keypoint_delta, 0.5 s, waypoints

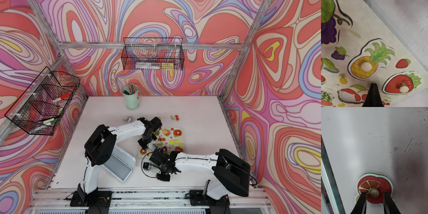R 3 868 241, -24 97 4, 16 0 99, 26. L -75 871 412, 1 100 1, -75 1 -66, 0. Camera 895, 0 76 65, 100 0 0

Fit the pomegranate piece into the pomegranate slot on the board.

R498509501511501522503502471 L500504500498500497498500497
